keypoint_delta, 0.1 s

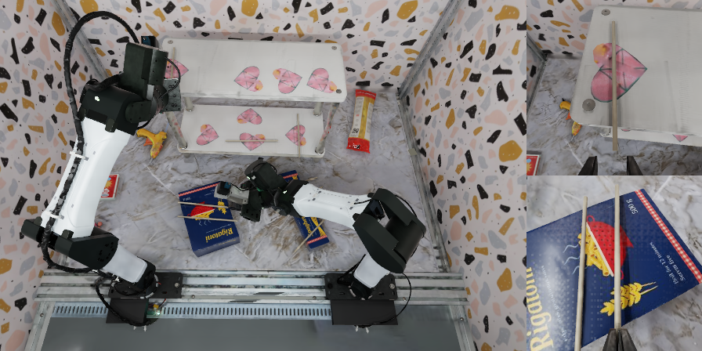R -77 845 336, -72 69 8, 12 1 99, 4. L -224 557 509, -6 65 76, 100 1 8, 23. Camera 946, 1 89 46, 100 -1 0

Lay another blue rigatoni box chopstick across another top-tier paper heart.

R502499500501501506500501497 L500500500504500500496500500
